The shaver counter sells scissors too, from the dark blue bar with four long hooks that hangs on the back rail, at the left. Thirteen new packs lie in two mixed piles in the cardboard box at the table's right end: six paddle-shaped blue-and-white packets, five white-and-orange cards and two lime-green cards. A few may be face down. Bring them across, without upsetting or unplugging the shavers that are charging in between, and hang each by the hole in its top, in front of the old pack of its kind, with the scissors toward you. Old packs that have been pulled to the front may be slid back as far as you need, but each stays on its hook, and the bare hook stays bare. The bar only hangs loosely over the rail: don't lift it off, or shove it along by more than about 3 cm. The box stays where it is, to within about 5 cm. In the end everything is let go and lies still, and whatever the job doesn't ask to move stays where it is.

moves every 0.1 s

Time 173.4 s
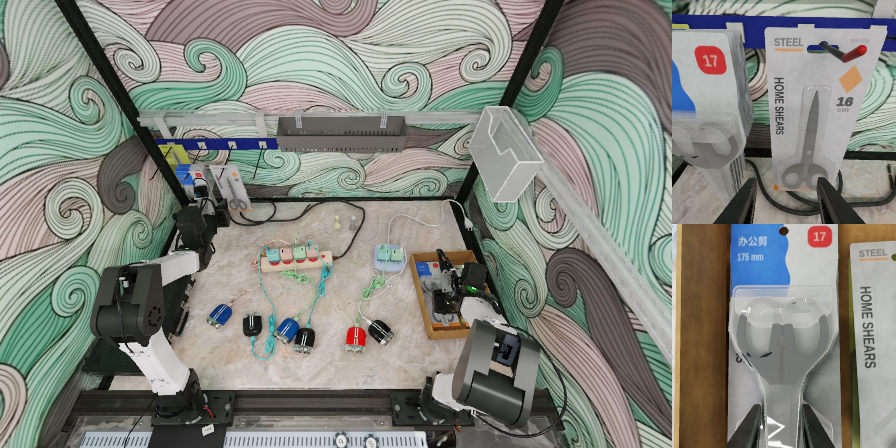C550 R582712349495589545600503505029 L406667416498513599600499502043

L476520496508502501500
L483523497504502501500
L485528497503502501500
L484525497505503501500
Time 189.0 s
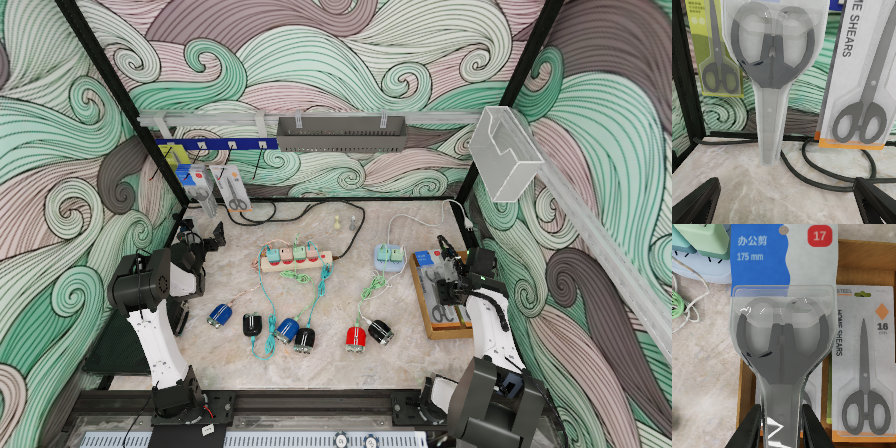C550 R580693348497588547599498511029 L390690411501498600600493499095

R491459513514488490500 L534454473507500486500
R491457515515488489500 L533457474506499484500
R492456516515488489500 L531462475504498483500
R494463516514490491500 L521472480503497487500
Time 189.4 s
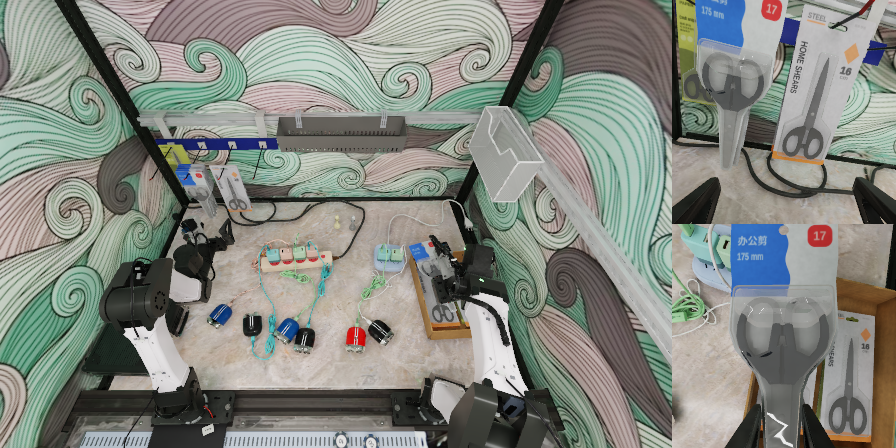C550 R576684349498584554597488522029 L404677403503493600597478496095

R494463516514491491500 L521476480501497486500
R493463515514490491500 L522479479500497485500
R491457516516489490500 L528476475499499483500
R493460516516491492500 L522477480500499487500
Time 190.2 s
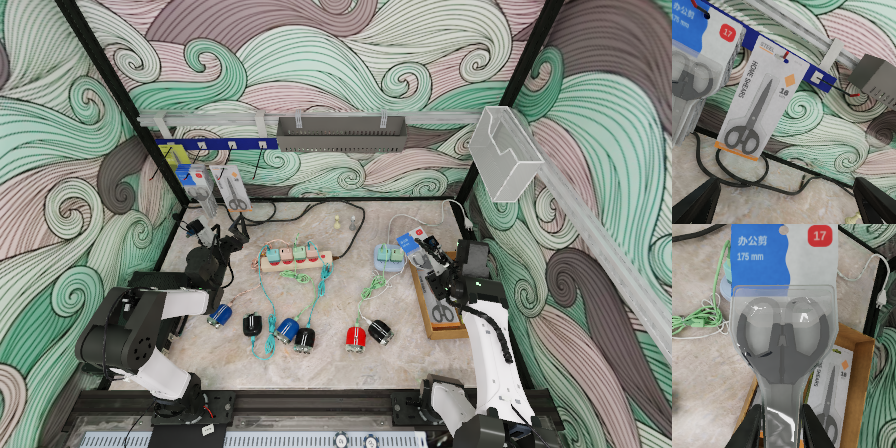C550 R570674351497578563589473537029 L422663392503492600587452493095

R488460521518490492500 L520484479498499487500
R486462522519489492500 L520488478496499486500
R482460523520488492500 L527486475496501484500
R486462522519490494500 L520486478497500487500
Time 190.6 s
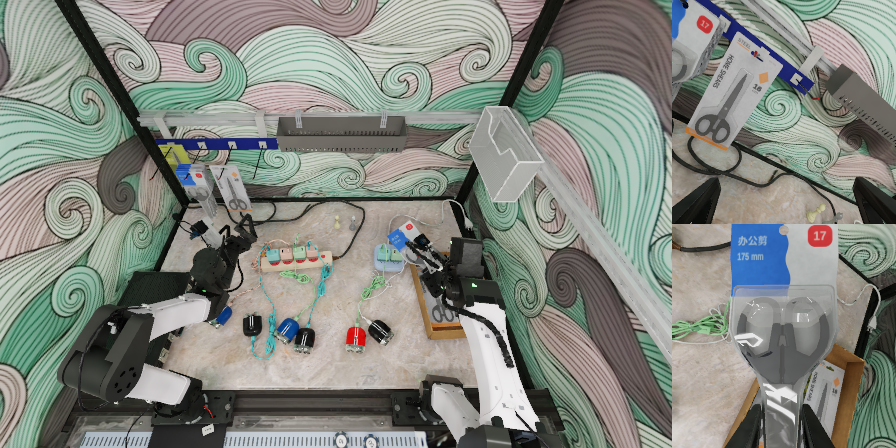C550 R565670353495574567582465545029 L432657386505492600579440491095

R485461522520490494500 L518488479497500487500
R484460523521490494500 L520489479496500487500
R479457524522488493500 L527483476496502485500
R483460521520490494500 L519483480498501488500
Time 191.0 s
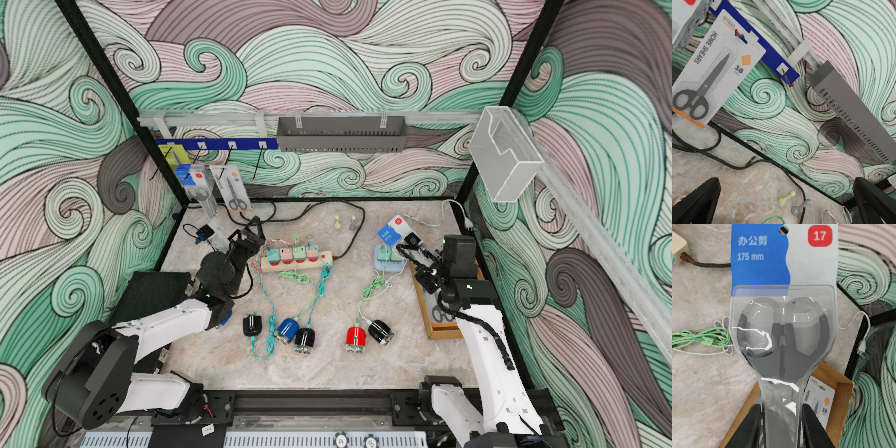C550 R560666356491568572575457550029 L441654379508495600571430491095

R483460521521490495500 L518479482498500487500
R481458522522490495500 L521479482498500486500
R476456523523488494500 L530475479498502484500
R481460520521491495500 L519478484499500487500
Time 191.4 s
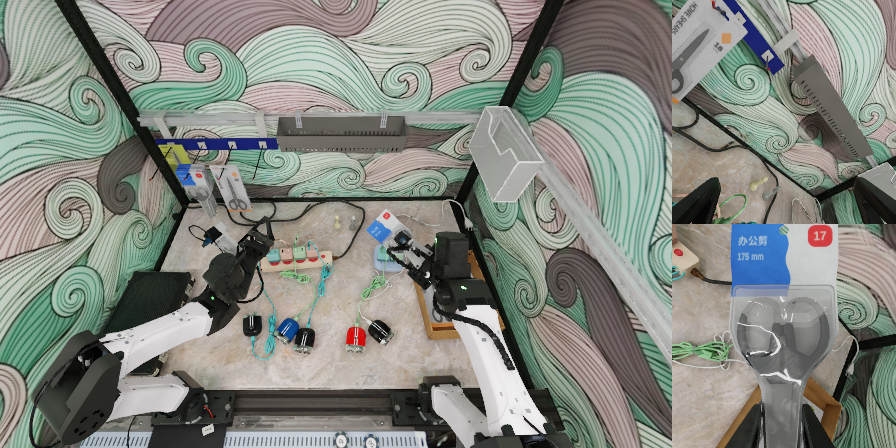C550 R554662359486562577567449554029 L451649374512496599560421490095

R481460520521491496500 L519481489498498487500
R479459521522491496500 L524485493498498486500
R475458522523489495500 L533485493498499484500
R470460523525488495500 L536491501497498484500
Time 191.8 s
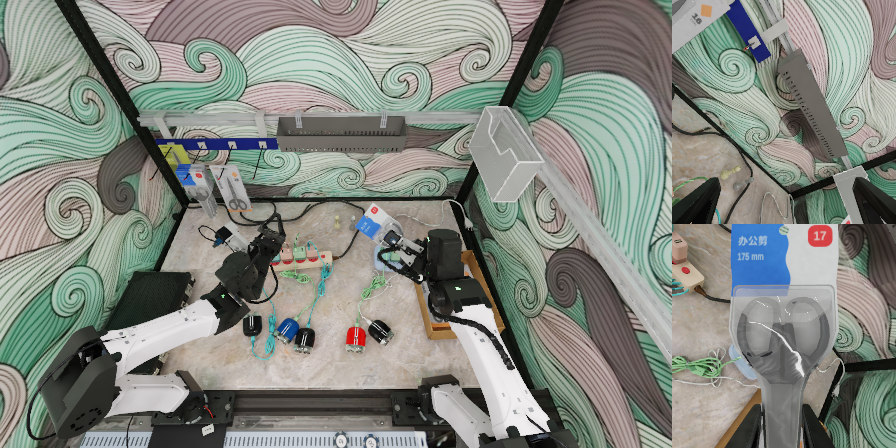C550 R548658362481555582559440554029 L461644372513496599549413490095

R469464524525488495500 L534496507497496484500
R470468523524489496500 L530496510497495486500
R466472525526488496500 L523496513498494488500
R461473527528488496500 L517493516499493489500
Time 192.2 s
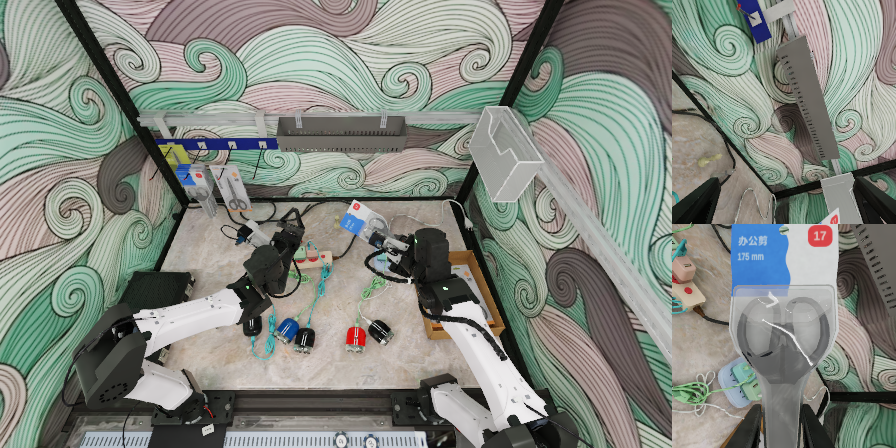C550 R539656367473545585548429552029 L472644377509498600537407495095

R467473523525490498500 L509493513500494492500
R466470523527491498500 L504495511500495495500
R464465524530491499500 L499496509500496497500
R466467521528492500500 L499495508501497498500
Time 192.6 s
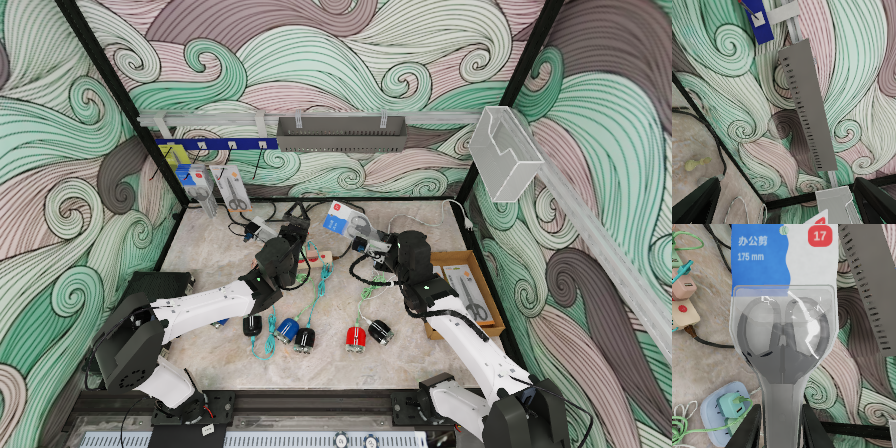C550 R528658372466535587538420547029 L475644381505498600532405497095

R464469521528492500500 L498495507
R463466521530492501500 L497495506
R465465519529493502500 L496493505501498500500
R463466519530493503500 L495492504
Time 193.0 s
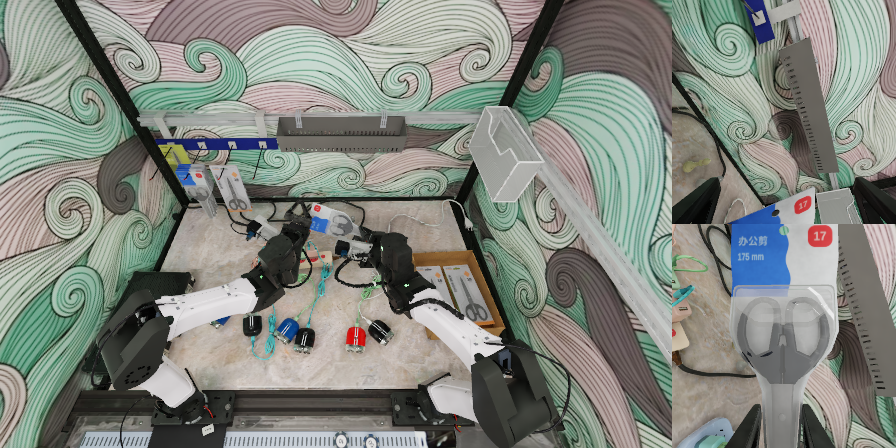C550 R517660377459525588530413538029 L476644382504498600532405497095

R465463517531494503500 L496493503
R465462516530494504500 L496495503
R475462510525496505500 L496495503
R480460508524497506500 L496495502
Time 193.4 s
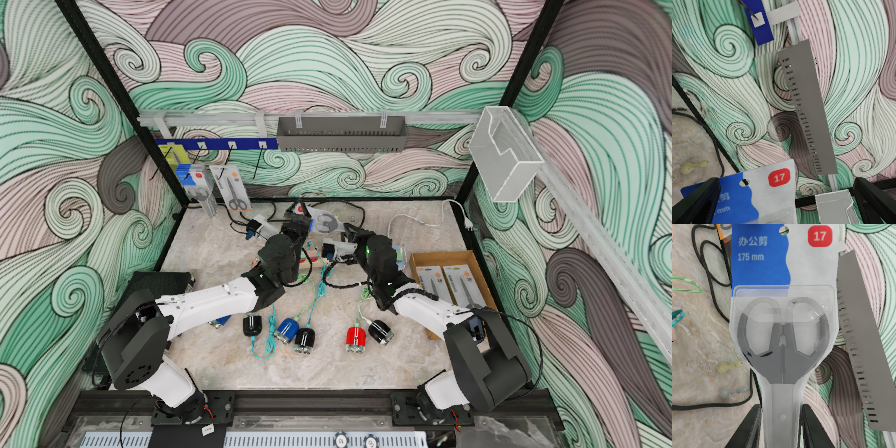C550 R507661382453513587525407528029 L475644383504498600532405497095

R483458507523498507500 L497496502
R482461507522498506500 L498497501
R483462506520498506500 L499498500
R486459506520498507500
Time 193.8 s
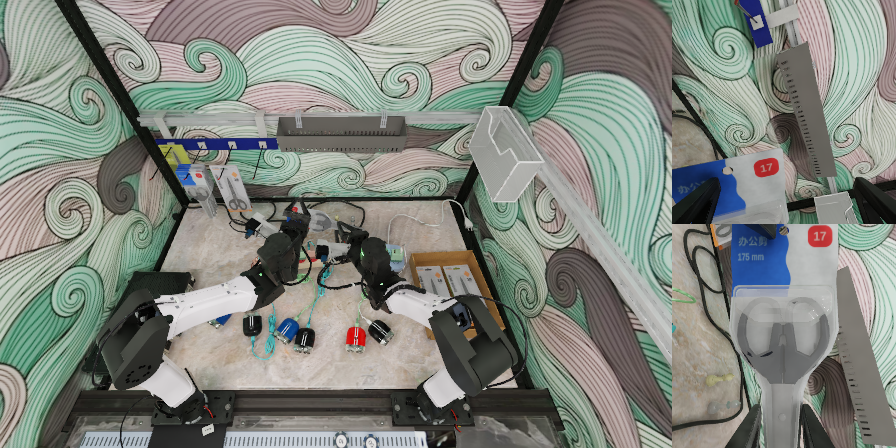C550 R502662384451507587524405521029 L475643383503498600532405497095

R488457505519499507500
R489459504518499507500
R488461503517499507500
R488463503516498507500
